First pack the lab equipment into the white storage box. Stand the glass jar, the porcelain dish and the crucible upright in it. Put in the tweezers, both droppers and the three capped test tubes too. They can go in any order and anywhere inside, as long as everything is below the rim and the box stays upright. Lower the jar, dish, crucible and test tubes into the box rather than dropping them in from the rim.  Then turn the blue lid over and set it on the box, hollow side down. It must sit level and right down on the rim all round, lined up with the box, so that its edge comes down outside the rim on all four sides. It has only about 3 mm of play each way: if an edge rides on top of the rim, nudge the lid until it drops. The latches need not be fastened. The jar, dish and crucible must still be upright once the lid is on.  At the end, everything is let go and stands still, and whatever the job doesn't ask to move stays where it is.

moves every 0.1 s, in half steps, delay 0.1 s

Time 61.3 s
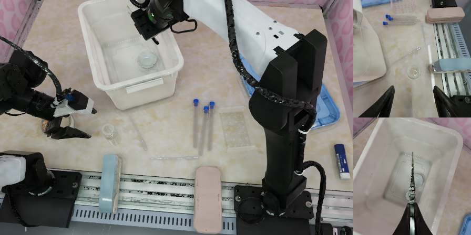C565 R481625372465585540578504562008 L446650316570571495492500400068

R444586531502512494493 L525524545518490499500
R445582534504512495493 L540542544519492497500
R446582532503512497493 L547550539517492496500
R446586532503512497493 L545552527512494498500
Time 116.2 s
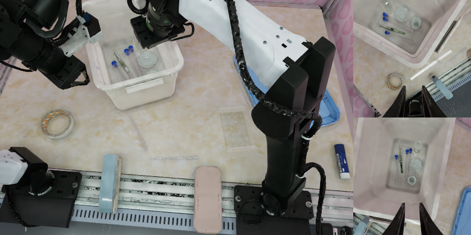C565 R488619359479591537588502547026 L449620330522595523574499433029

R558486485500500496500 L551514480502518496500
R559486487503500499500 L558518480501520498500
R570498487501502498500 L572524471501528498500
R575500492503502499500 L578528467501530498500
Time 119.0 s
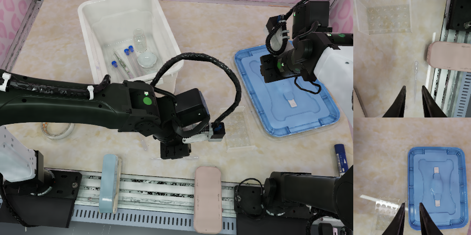C565 R563641351493588547598496522026 L508655302534594503504502400029

R496550500491496501500 L499510493
R492554493488494502500 L500510494
R491556490486494503500 L500508496
R489554489486494503500 L499506497
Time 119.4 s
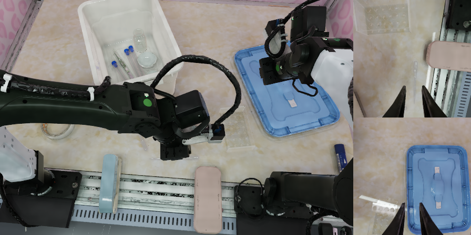C565 R563643352493588547598496522026 L508656302534594502503502400029

R489550489486494503500
R490550487484494502500
R490552487484494502500
R492548488487494501500
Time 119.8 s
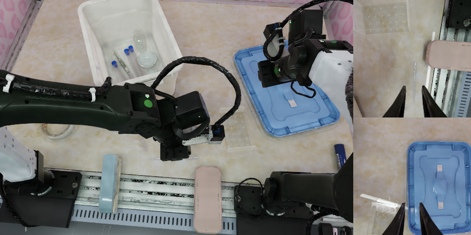C565 R563646351492589545597497522026 L507656301534594502502501400029

R492542488488494502500
R493536491488496502500
R492534493491496501500
R492534493491496501500
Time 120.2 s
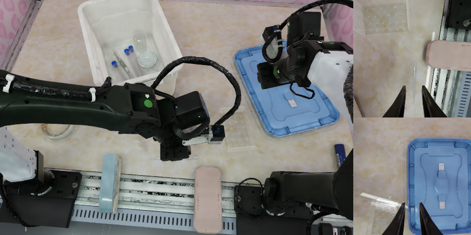C565 R563647351492589544597498522026 L507656301534594502502501400029

R492534493491496501500
R494530493491496501500
R495518496493496501500
R496506498
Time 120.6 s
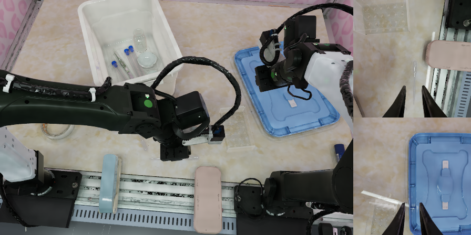C565 R562651350491591540597499523026 L507656301534594502502501400029

hold
hold
hold
hold
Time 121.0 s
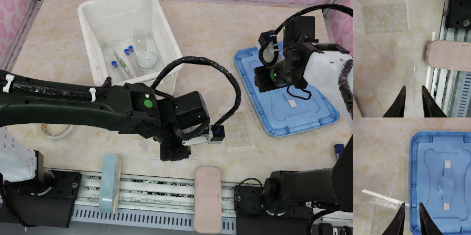C565 R562651350491591540597499525026 L507656301534594502502501400029

L519512501500502494493
L536524502503502488493
L541548500503504488500
L540562497502504490500
L531566498500502494500
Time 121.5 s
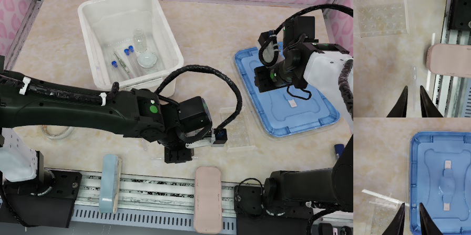C565 R562651350491591540597499525026 L510662301535594502501501400022

L527562498500502496500
L518546499501500498500
L512534498500500500500
L507518499
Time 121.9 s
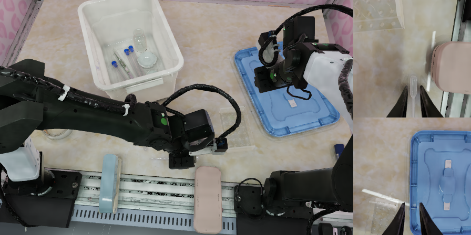C565 R562651349491591540597499525026 L512673300534594501500501400022

L502510501500500500500
L502506501
L502504501
L502504501
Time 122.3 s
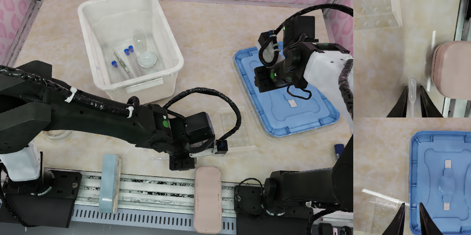C565 R562651350491591540597499525026 L512675300534594501500501400022

L502504501
L502506501
L500506500
L500506500
L498508499
L496508500499500502478
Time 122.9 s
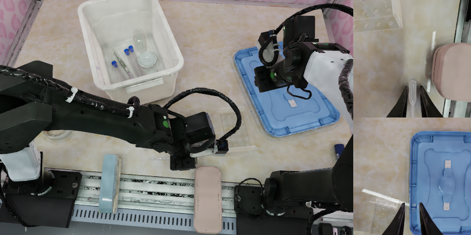C565 R562651350491591540597499525026 L513675300535594501500501400022

L496508500499500502478
L492508499500500504491
L492508499498500504491
L492508499498500504491
L492508499
L492508499
L496498500499498502491
L498488499501500498491
L497450503
L497412507499502497491
L472374515498506504491
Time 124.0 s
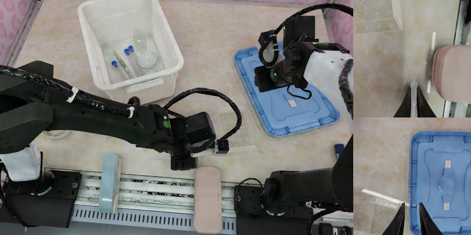C565 R562651350491591540597499525026 L512675300532595500499500400010

L459340520498510506491
L470358520500508500491
L448364522500512506491
L423376518498516514491
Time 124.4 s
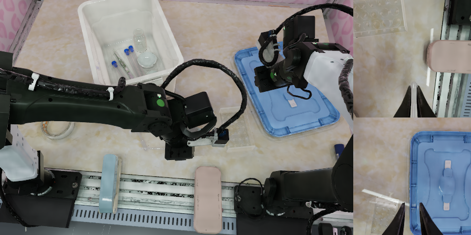C565 R562651350491591540597499525026 L508658302529596498495499400010

L418358531499518513491
L427336542501520503491
L449368529503516497491
L449386529501518498491
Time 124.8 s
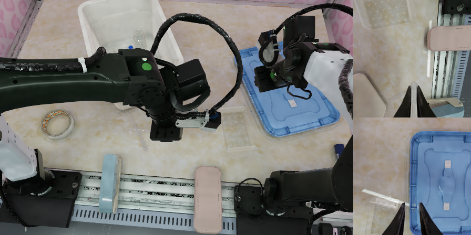C565 R562651350491591540597499525026 L500641309523597496489498401010

L448396533500520500491
L454388550502522494491
L458390565505520489491
L457414562505524489491
